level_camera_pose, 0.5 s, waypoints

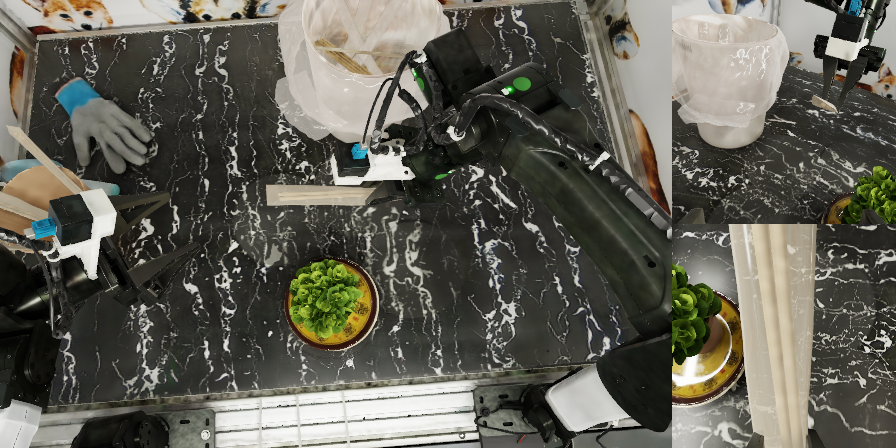R 45 558 186, -60 79 -14, -22 2 98, 20. L -193 484 120, 82 19 55, 57 -10 -82, 76. Camera 746, -1 97 24, 100 1 0
R511640296440579486478502598020 L452621280582519555557490418076

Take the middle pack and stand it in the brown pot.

R507639294437576480473502596000 L467620283592506538538494408076
